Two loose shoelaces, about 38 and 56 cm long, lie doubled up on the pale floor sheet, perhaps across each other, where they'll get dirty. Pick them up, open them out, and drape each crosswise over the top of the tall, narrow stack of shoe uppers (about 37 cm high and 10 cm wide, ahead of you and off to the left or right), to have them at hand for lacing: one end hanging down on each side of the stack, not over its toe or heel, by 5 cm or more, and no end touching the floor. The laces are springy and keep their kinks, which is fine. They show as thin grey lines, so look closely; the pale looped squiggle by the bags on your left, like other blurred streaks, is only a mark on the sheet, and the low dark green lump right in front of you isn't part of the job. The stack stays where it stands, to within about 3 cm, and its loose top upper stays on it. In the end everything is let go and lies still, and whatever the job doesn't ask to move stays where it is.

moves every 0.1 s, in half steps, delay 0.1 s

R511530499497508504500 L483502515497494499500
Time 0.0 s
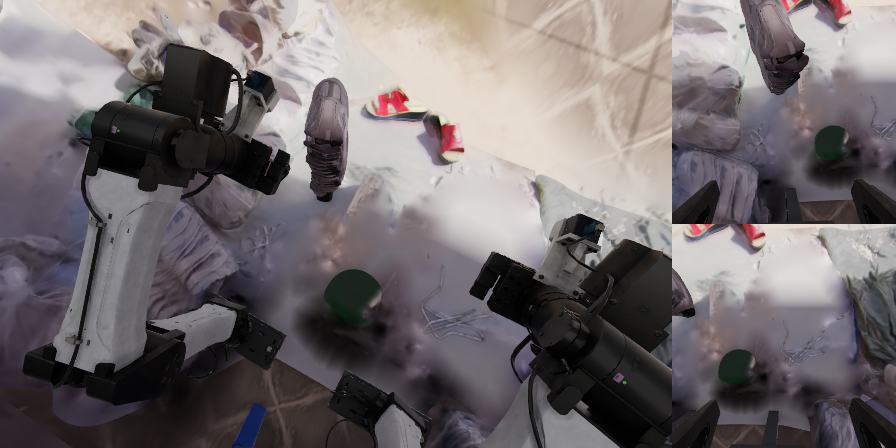C570 R567623272523587543588500453095 L469623324524588542587499451094

R524560499495514507500 L465504528495490498500
R540604501493524512489 L431508551491480495500
R556620502494532514489 L412506562491476491500
R567632505495538513487 L397506559492476488500
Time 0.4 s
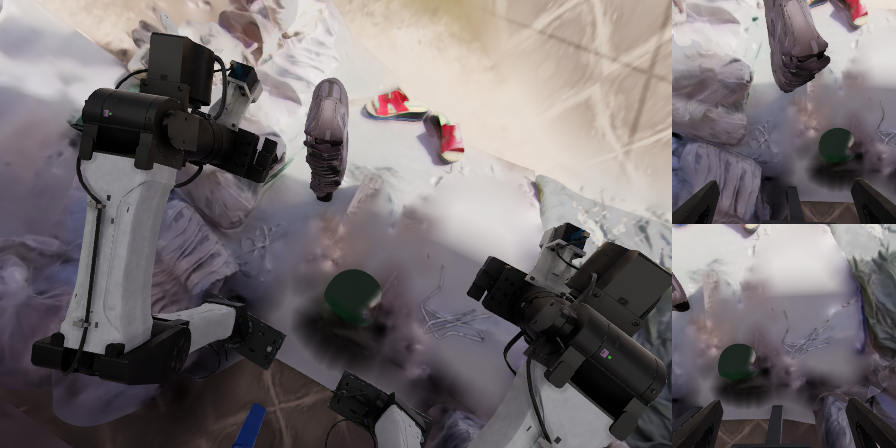C570 R569635271519591537585503448087 L461625330520589541592498461094

R574634511494540512492 L395506553493480486500
R578638514496542511489 L393506541495482485500
R579638515495542509493 L394506533496484482500
R579638513495542509489 L391508522498484481500
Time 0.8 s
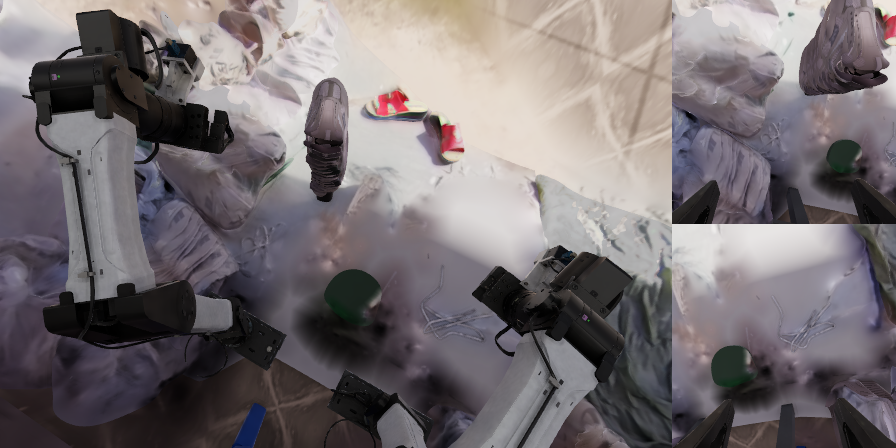C570 R578660271514596526573507432072 L440627339516590540598492480094

R579638513495542507492 L388510516499482480500
R579638511495542507489 L390510507501484479500
R577642507493542508493 L394510502502484481500
R576642506493542508489 L392510492504484480500
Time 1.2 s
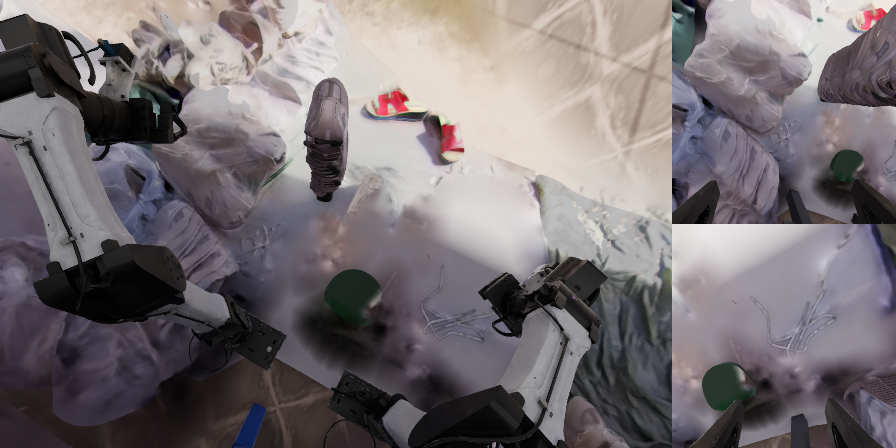C570 R588684271510598517558508419059 L417630342515590541599485496094

R575644504491542509492 L388510485507482481500
R575644504490542507489 L390510475508482480500
R579638508489542505493 L395510471511484481500
R583636511490542503489 L403510465511484481500
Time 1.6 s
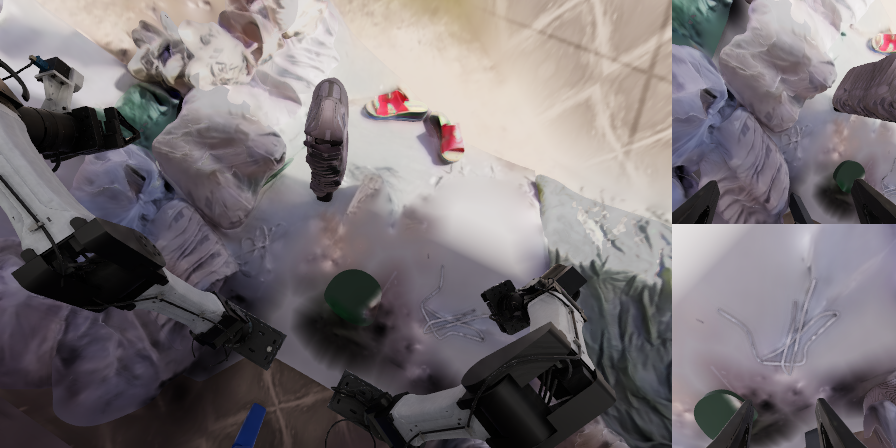C570 R596710271503600507540505408045 L396633338514588545597479511094

R581636507489542505492 L403510460514484482500
R570634502489538505492 L403510451515484484500
R558628496489532505500 L404512444516484483500
R541612493491522504500 L420510450515486486500
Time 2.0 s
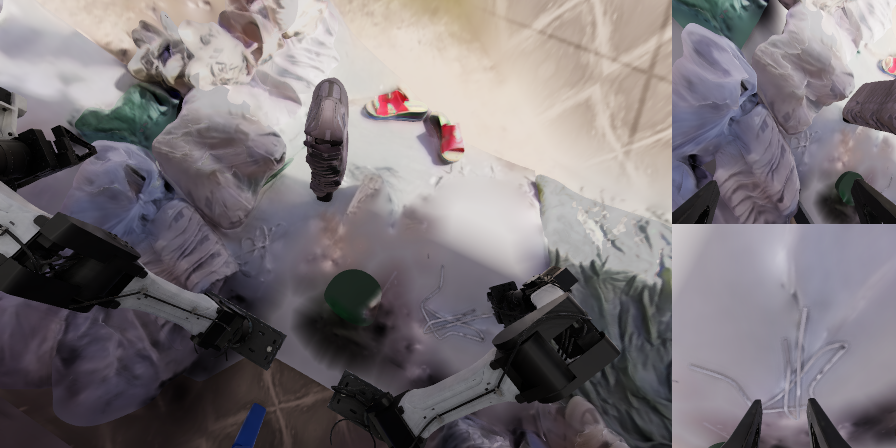C570 R608733273500600501522501402033 L376636330512586550593473524094

R531596491495512503500 L439506456516490488500
R521572492496506500500 L468500475514496489500
R516556492 L486496489514500491500
R512534492 L501492502512502492500
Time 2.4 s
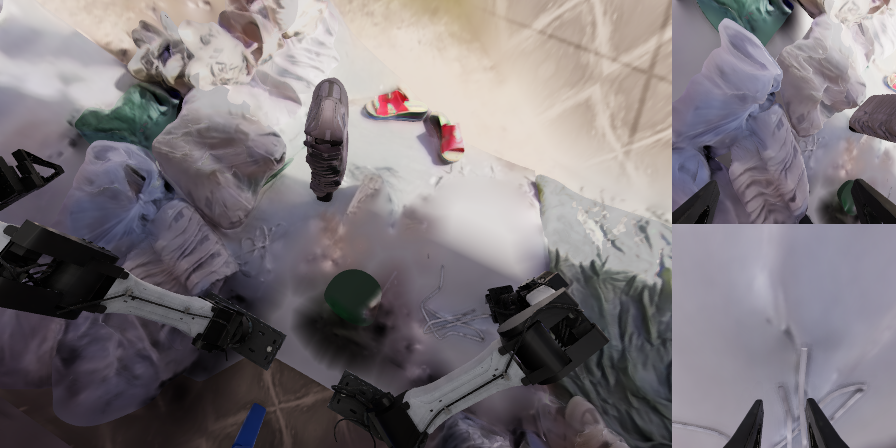C570 R612748273499600500516500401032 L364639321510584554590469532094

R508520494 L508494507510504493500
R503510492 L509494509507504492500
R502508490 L508496507507504492500
R498510487 L508496507507502492500
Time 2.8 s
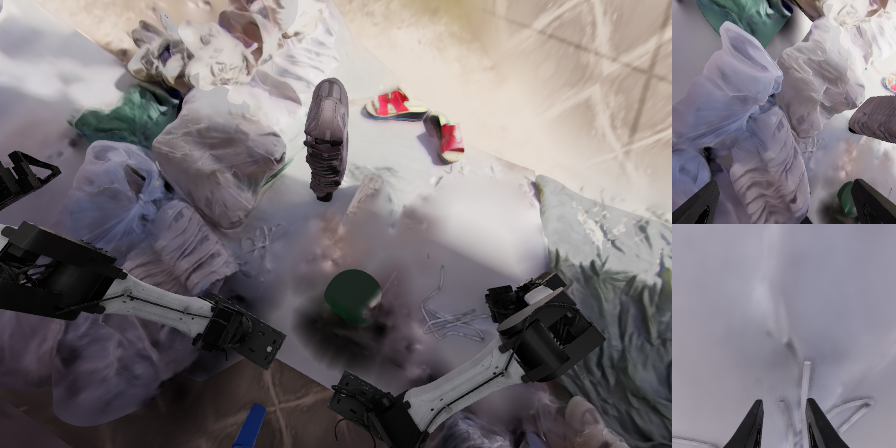C570 R613750273500600500516500401032 L363638321510583555590469531094

R498510487495502503500 L510496506507502492500
R497510488495502504500 L509496505505502493500
R496508491 L505498502505502496500
R495504494
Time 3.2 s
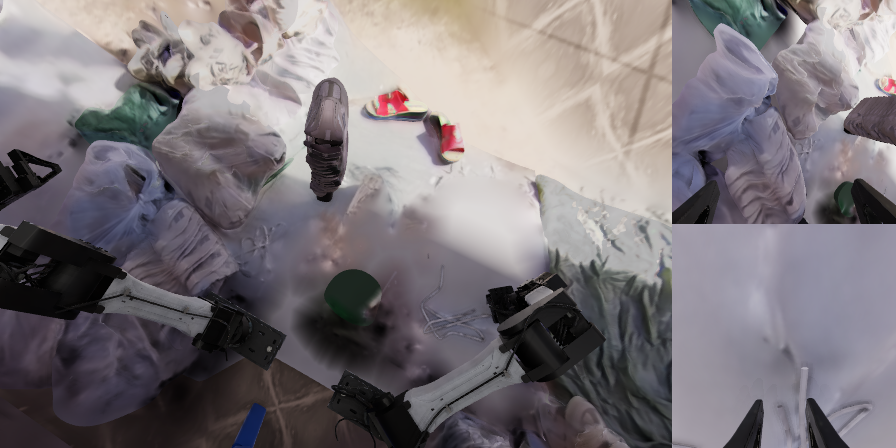C570 R614751273501600500515500401032 L364638322512581557589466529094

R493500495
R495500498
hold
hold
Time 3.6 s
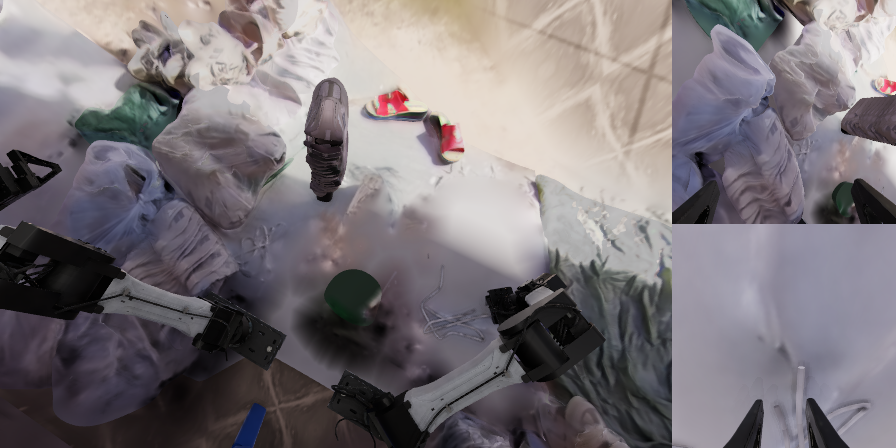C570 R614751272500600499515499401032 L364638322513581558589465529094

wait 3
R499504498
R499508494
R497512490
R496516487
R494518483501498497500
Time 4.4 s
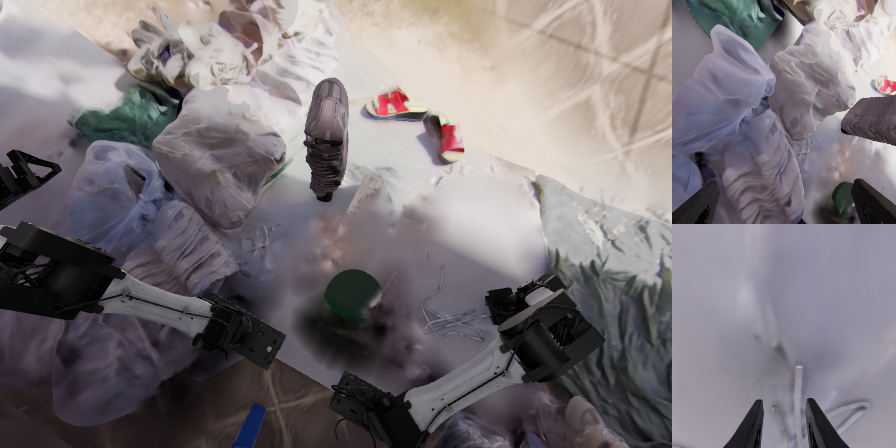C570 R614751271499600498514499401032 L364638322513581558589465529094

R489520483
R490520485
R497520490
R499522494
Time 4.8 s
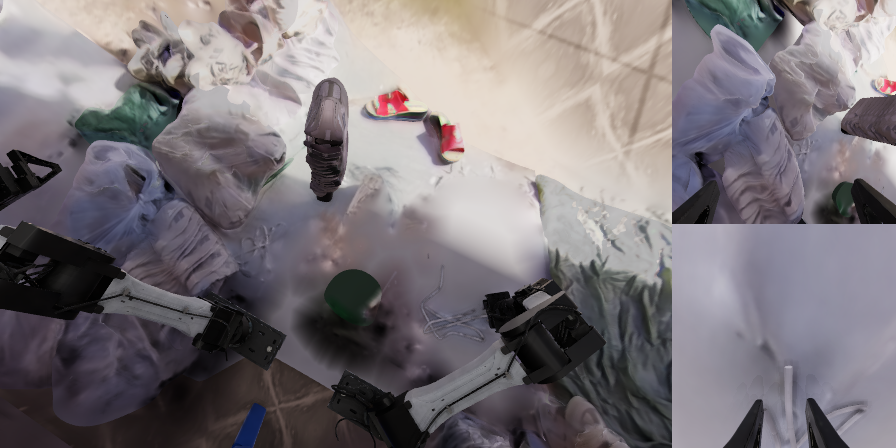C570 R612754269499600498513498401032 L364638322513581558589465529094

R497524495
R498524496
R499522498
R503520501
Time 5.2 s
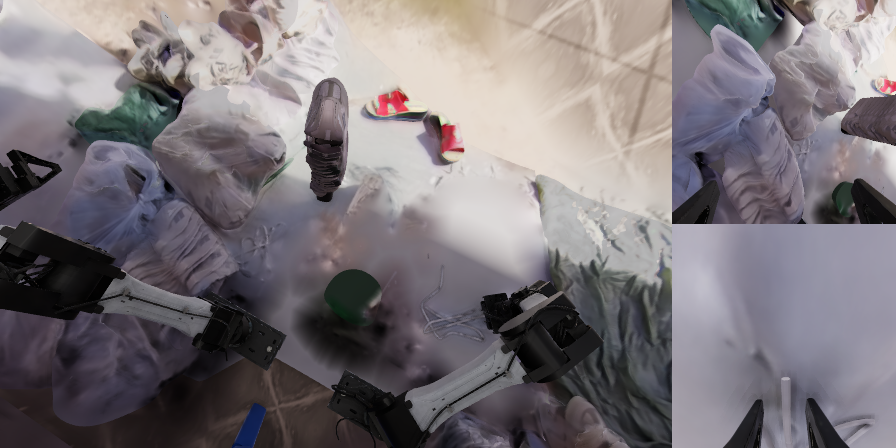C570 R612757268499600498513499401032 L364638322513581558589465529094

R504522500
R500500500500500500500
hold
hold
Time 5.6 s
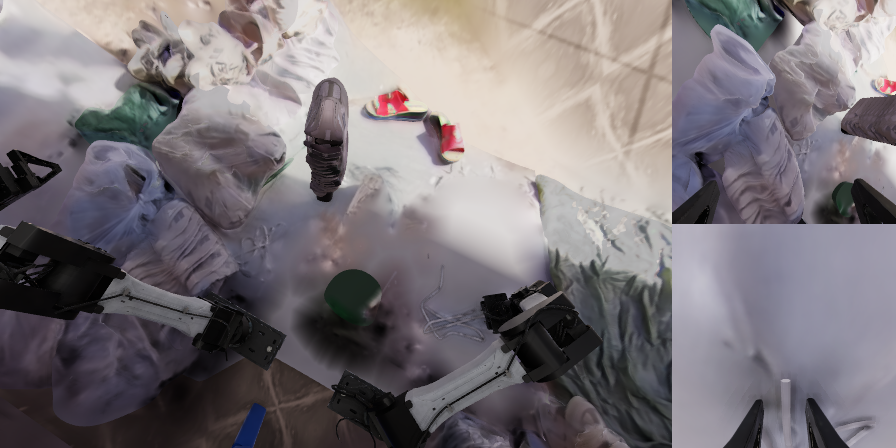C570 R612757268498600498513498401032 L364638322513581558589465529094

hold
R503500501501500497468
R503500501502500499468
R500466500504494494487
R500432500508488489500
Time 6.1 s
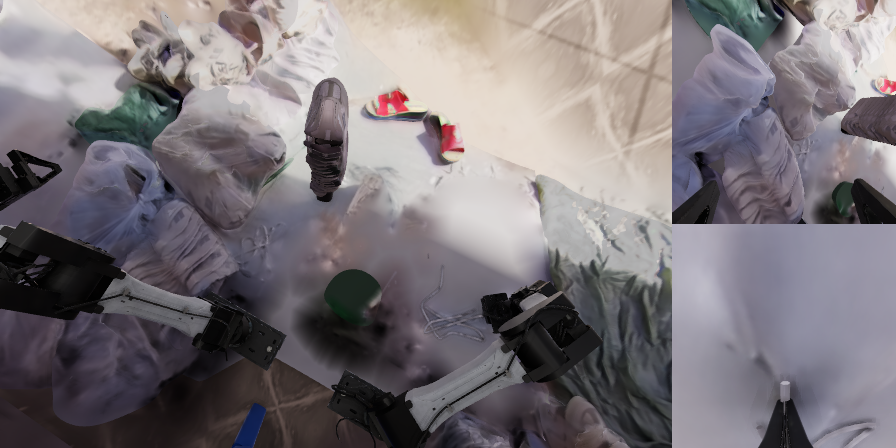C570 R612757269499600499513499401003 L364638322513581558589465529094

R500386500512480483500
R522344514518474473500
R542366527520478473498
R540364536523476469498
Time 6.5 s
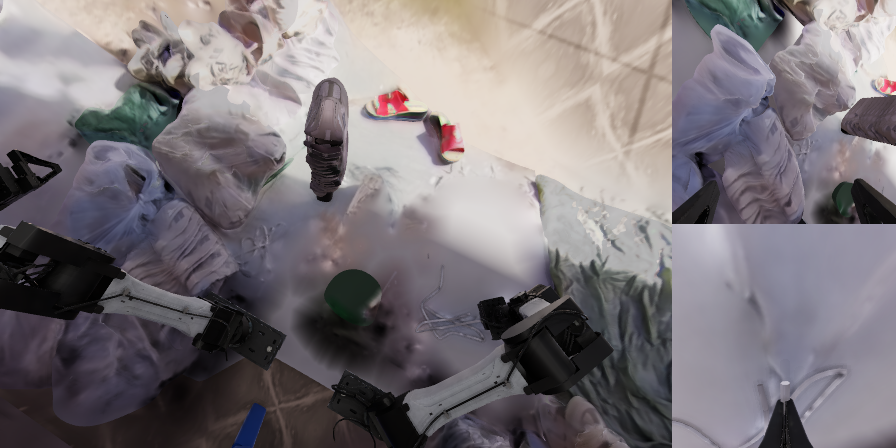C570 R607748265499600499519499402003 L364638322513581558589465529094

R518370533522474472498
R489372532518466473498
R489366545521462470498
R493374563523456465498
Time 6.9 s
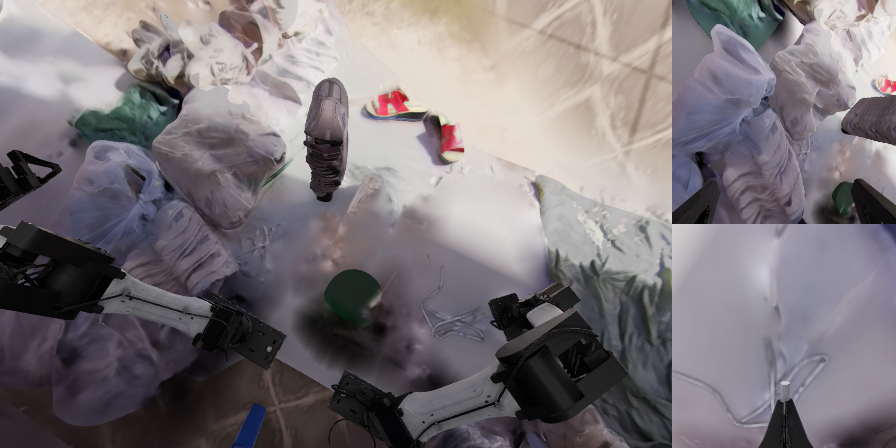C570 R609728267514599508530504405003 L364638322513581558589465529094

R484390572523452465498
R475402577521450465498
R471408578522450463498
R471404583522450463498
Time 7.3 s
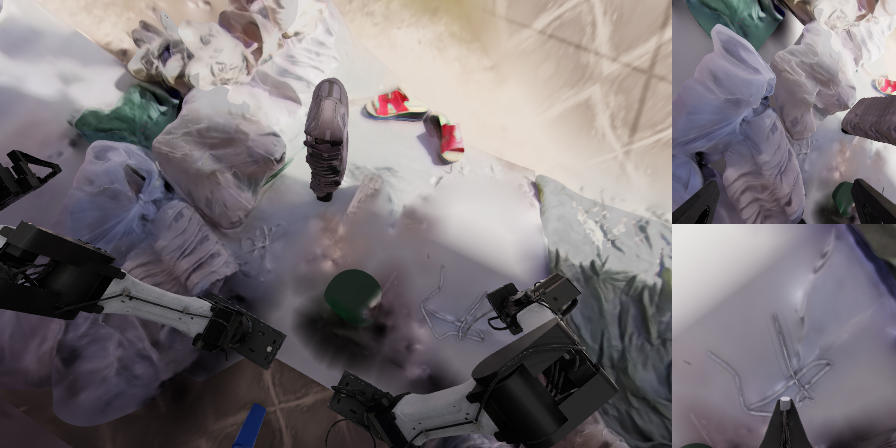C570 R606715273524596518547505412003 L364638322513581558589465529094

R473400586524450462498
R487420570521462470498
R498442550516474479498
R503464530513486485498
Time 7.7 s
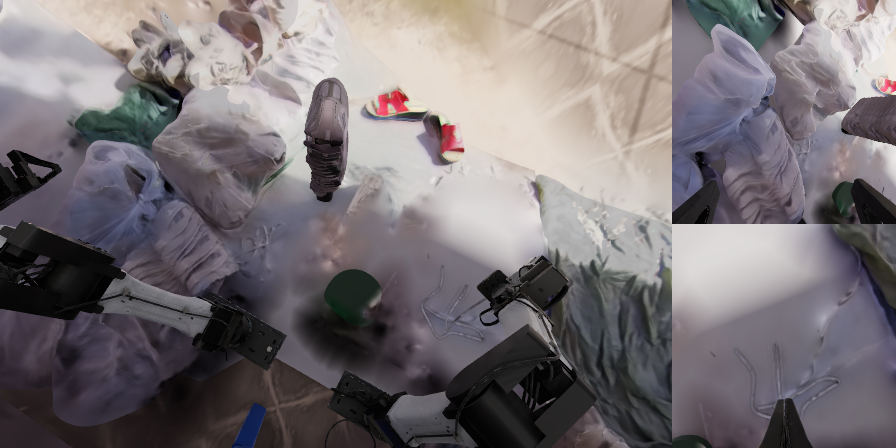C570 R601705282532590531566502425003 L364638322513581558589465529094

R501472521511490490498
R501472521509490491498
R504468522511492490498
R504470522510492493498
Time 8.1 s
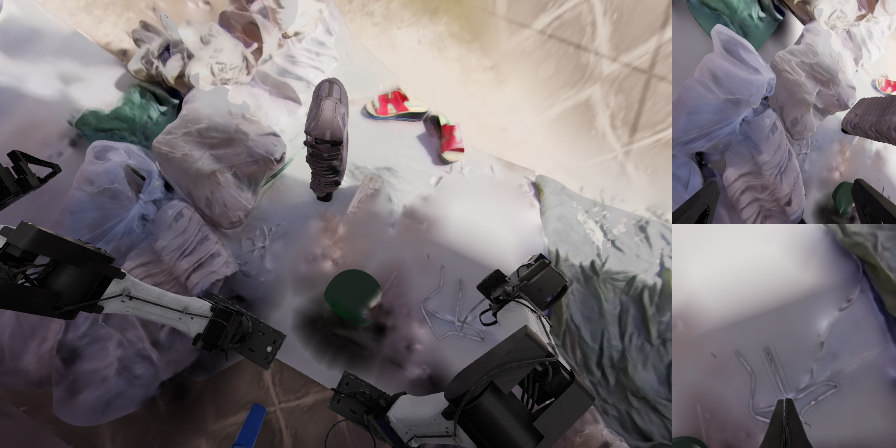C570 R601704283533589532568502426003 L364638322513581558589465529094

R502476517508494494498
R499488512
R497498504
hold
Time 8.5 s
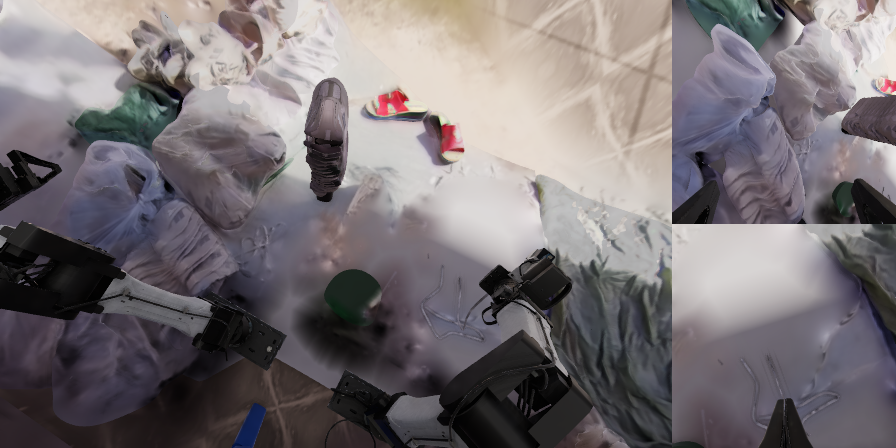C570 R601701286535586537570502429003 L364638322513581558589465529094

R499504498
hold
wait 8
R485480519505488491498
R468458540508476480498
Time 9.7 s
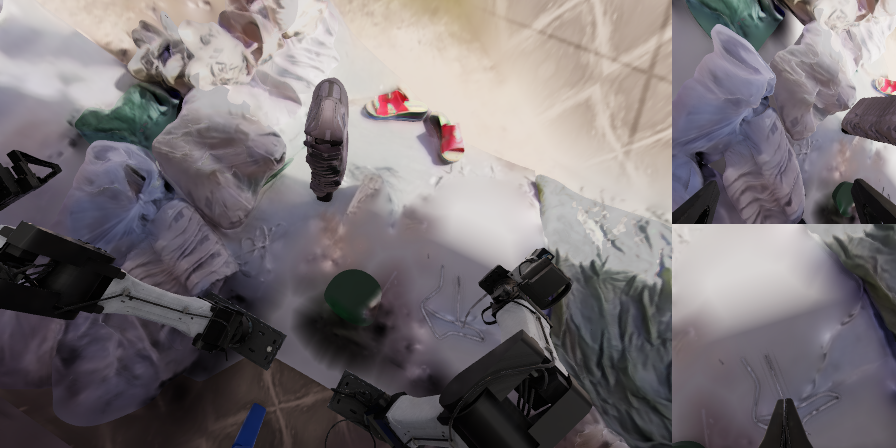C570 R601701286535586537570502429003 L364638322513581558589465529094

R447426570515460466498
R443394594520448455498
R446380604526442448498
R448380603526442448498
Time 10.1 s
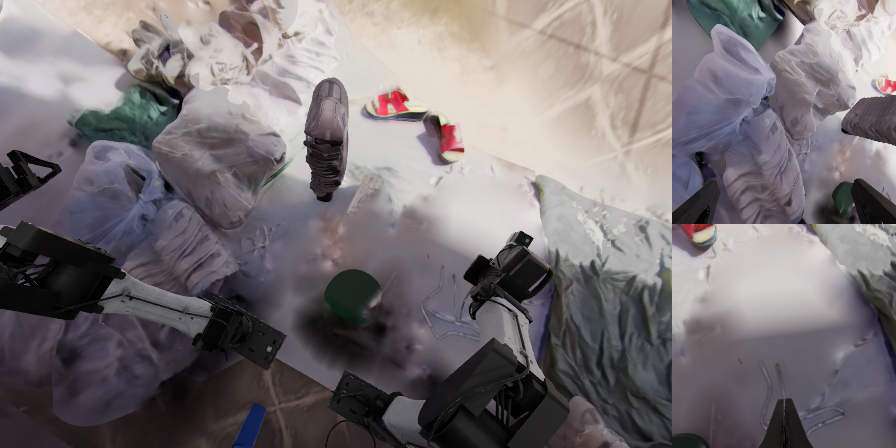C570 R592694293536581547581498442003 L364638322513581558589465529094

R444386600526440448498
R440388600524440448498
R436388602525438446498
R433386606525438446498
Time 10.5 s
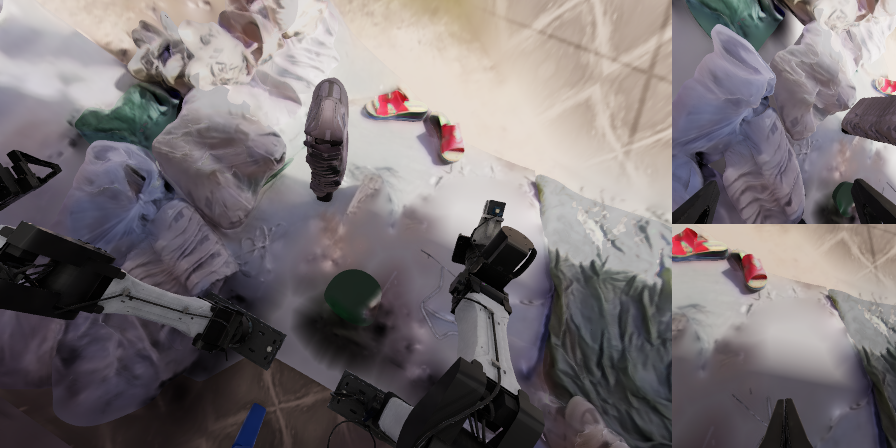C570 R581677310535563569594480471003 L364638322513581558589465529094

R432382613528438444498
R433374619533438444498
R428374626538442441498
R420388630542448440498
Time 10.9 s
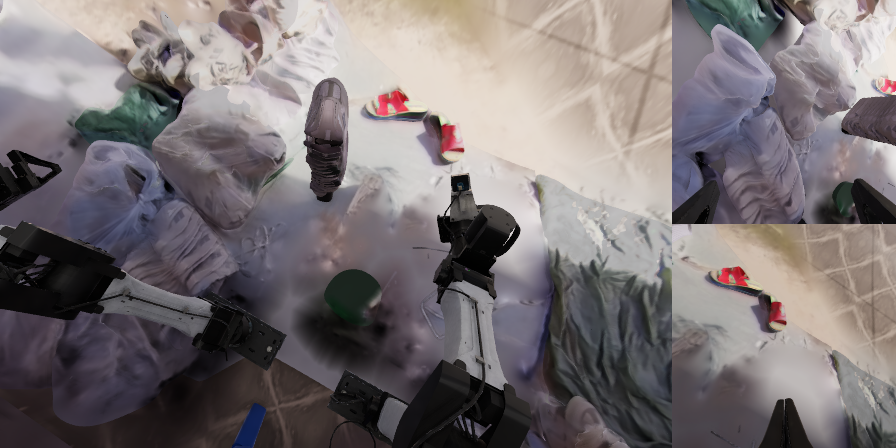C570 R569663326524548585591459498003 L364638322513581558589465529094

R413408633544454439498
R411414634546456438498
R412408636549458436498
R415400637554460436498
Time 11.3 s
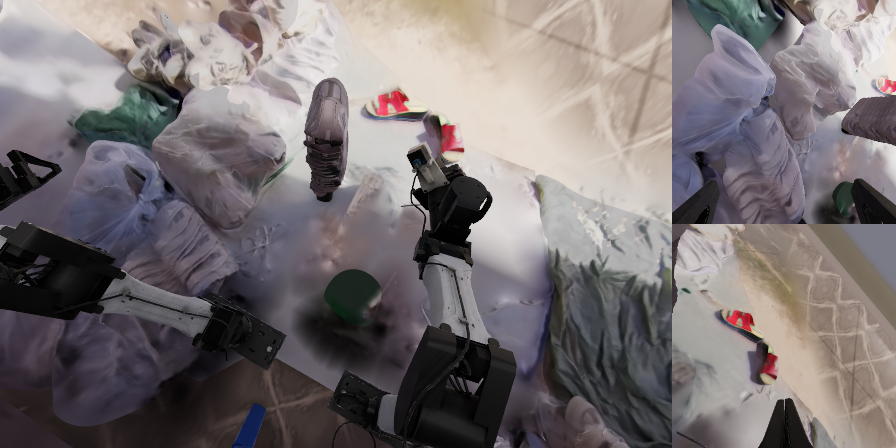C570 R554654346509528596575435512003 L364638322513581558589465529094

R409400633556460437498
R402408627556460437498
R388428603546468449498
R376442580536476460498
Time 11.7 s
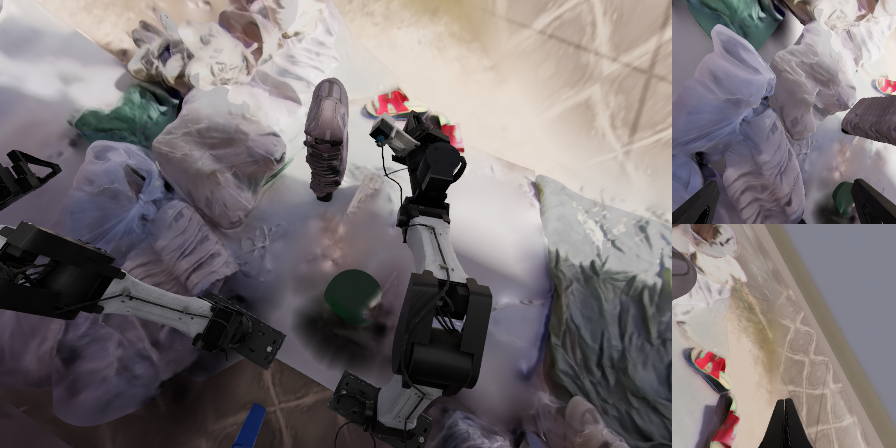C570 R539644367493505600551414508003 L364638322513581558589465529094

R362460551524486475498
R360470537515494486498
R366484531510502493498
R376496533507508497498
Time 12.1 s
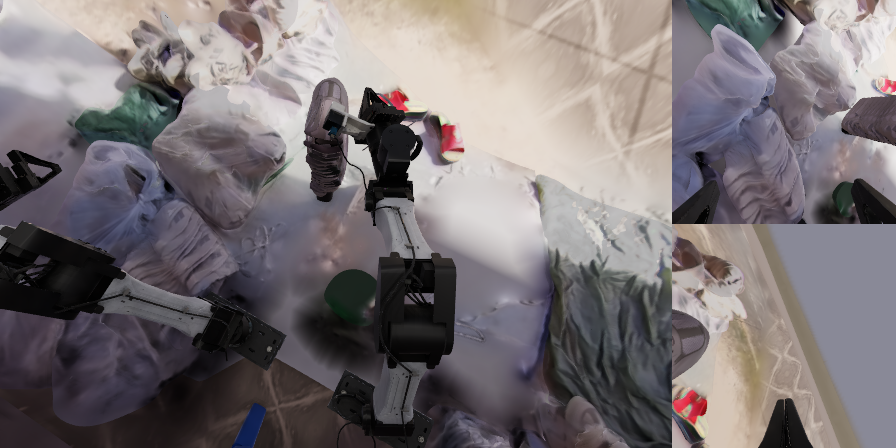C570 R514638375479495598539408504003 L364638322513581558589465529094

R383508539504512498498
R387514541502514499498
R385518542499514498498
R385518542497514499498
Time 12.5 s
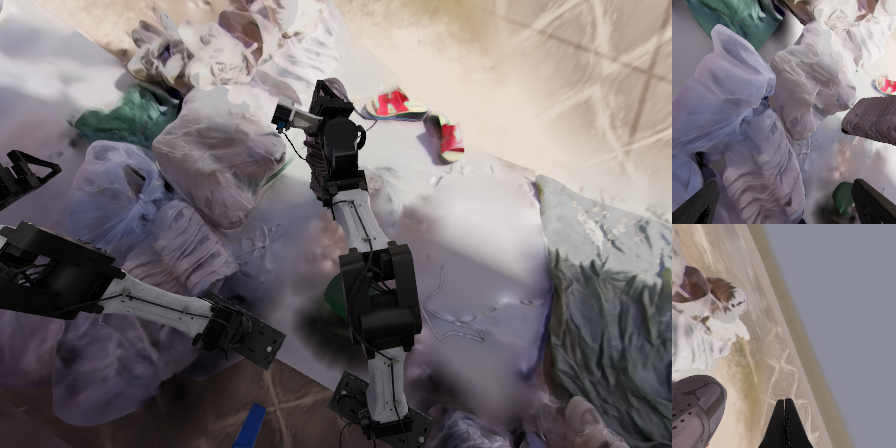C570 R490637379477492597538407501003 L364638322513581558589465529094

R387524541497514499498
R387532541496514500498
R410562539495514498498
R432590538493512499498
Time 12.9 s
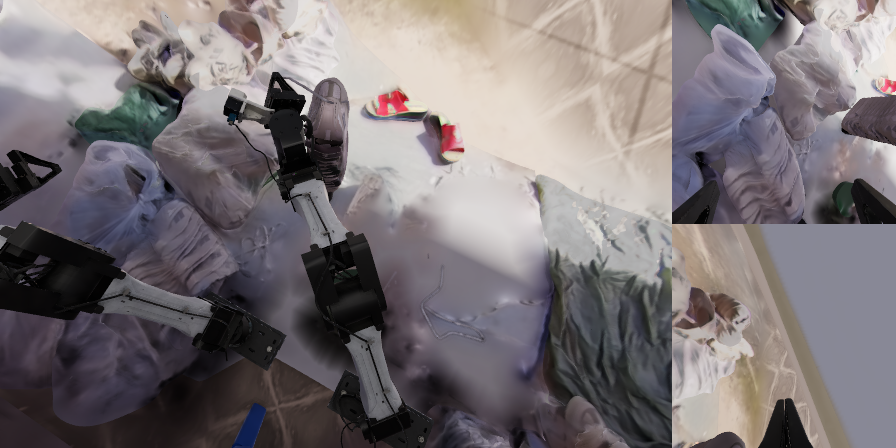C570 R467637384478490597538408499003 L364638322513581558589465529094

R465616533492512497498
R489624532495512498498
R498620528497510499498
R493602523504508503498
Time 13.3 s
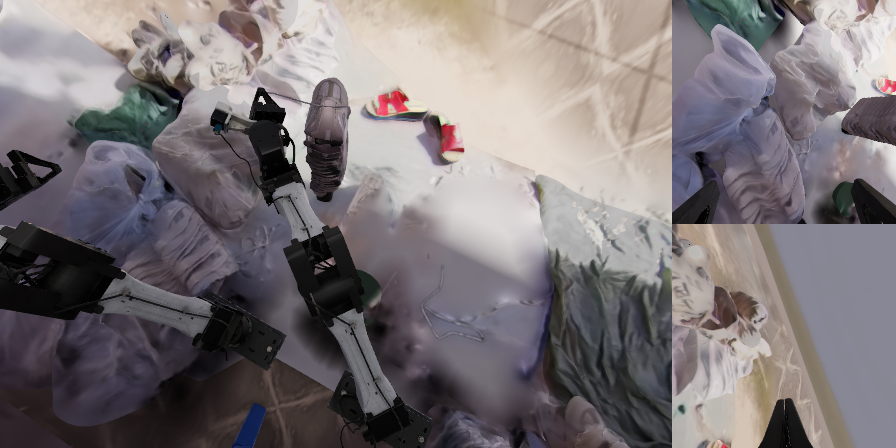C570 R458656387480496598536407504003 L364638322513581558589465529094

R490584520508506503498
R485574516511506504498
R486556513511504504498
R489546510509504505498
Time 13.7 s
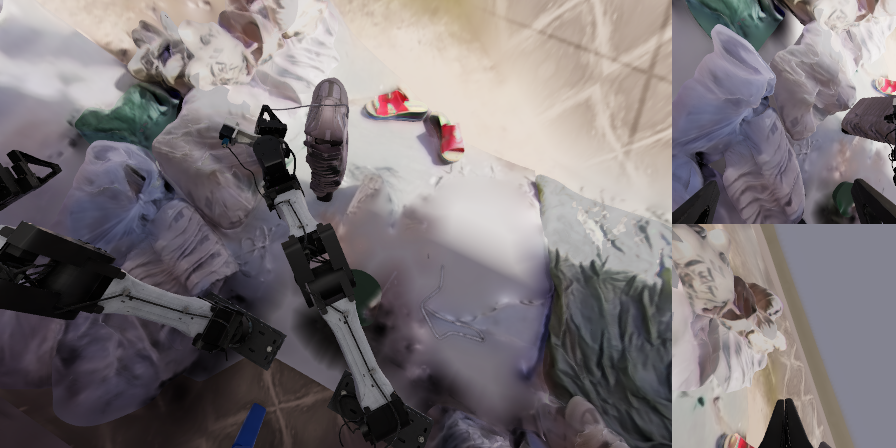C570 R457672390481498598535406504003 L364638322513581558589465529094

R495522507509504505498
R500502504509504505498
R502492504509504505498
R504492503507504505498
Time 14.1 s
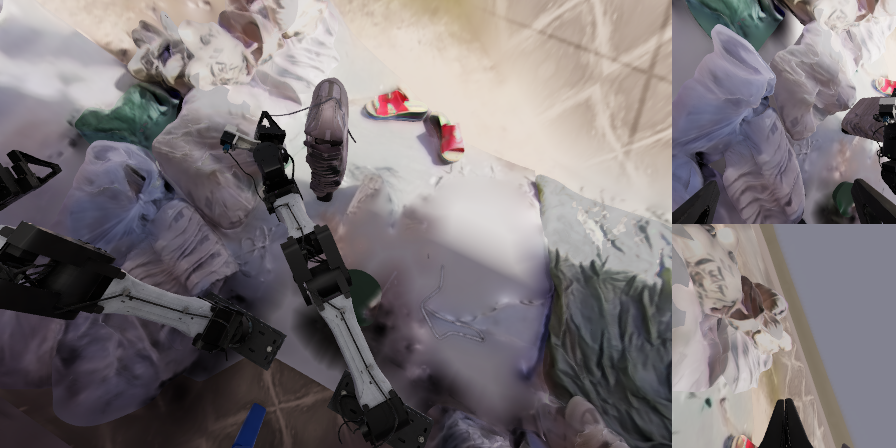C570 R455678391481497598535406504003 L364638322513581558589465529094

R504494503506504504498
R504496503506504504498
R501498502505504502498
R501506502
